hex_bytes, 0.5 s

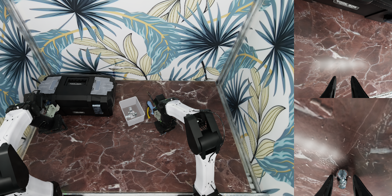R 108 863 451, 2 100 -2, 90 -1 44, 34. L -395 751 404, 27 93 24, 95 -30 11, 27. Camera 880, 1 78 62, 100 -1 0

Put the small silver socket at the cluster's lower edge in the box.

81C8027DA80080F801E28800800800800800800B59
